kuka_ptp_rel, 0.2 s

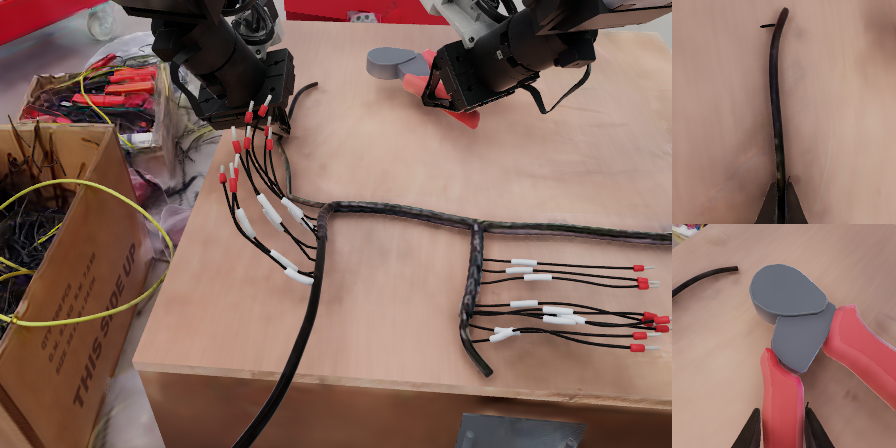R joints 15 133 93 -7 -15 -15, 557 -71 48, 57 43 -70, 60 -80 -1, 27. L joints -12 134 96 -23 16 -9, 530 109 17, 42 -36 -83, -20 -93 31, 4. Camera -38 25 379, 74 3 -67, 4 -100 0

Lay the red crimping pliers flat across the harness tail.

R: PTP_REL {A1 -0.01, A2 0.03, A3 0.06, A4 -0.04, A5 -0.02, A6 -0.01}
R: GRIP(0.0)
L: GRIP(0.0)
